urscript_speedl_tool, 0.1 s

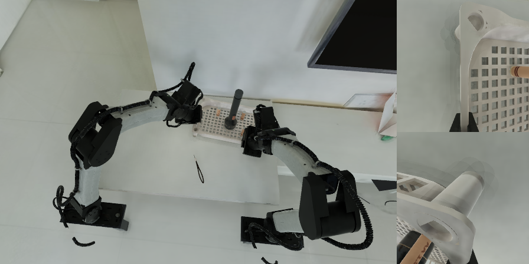R 191 821 381, -23 91 35, -19 31 -93, 7. L 12 823 489, 40 86 31, 91 -37 -17, 6. Camera 875, 2 89 46, 100 -2 0

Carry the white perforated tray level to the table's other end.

speedl(in_tool([-0.055, -0.006, 0.017, -0.12, -0.15, -0.43]), a=5) # right
rq_move(255) # right
speedl(in_tool([-0.064, -0.089, -0.070, 0.14, 0.18, -0.39]), a=5) # left
rq_move(255) # left
